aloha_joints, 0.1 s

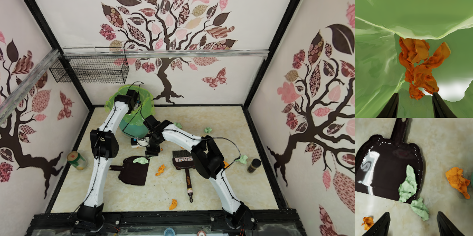R joints 45 129 109 -50 -23 -50, 323 104 94, -4 50 -87, 99 14 3, 65. L joints -11 150 150 -77 -10 11, 541 225 85, 24 15 -96, -34 -91 -23, 46. Camera -127 -53 901, 65 -1 -76, -2 -100 0
[-0.198, 2.624, 2.621, -1.341, -0.175, 0.194, 0.49, 0.779, 2.254, 1.908, -0.864, -0.396, -0.872, 0.71]

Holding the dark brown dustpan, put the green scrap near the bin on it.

[-0.206, 2.459, 2.574, -1.254, -0.212, 0.261, 0.49, 0.743, 2.457, 2.213, -1.164, -0.338, -1.118, 0.71]
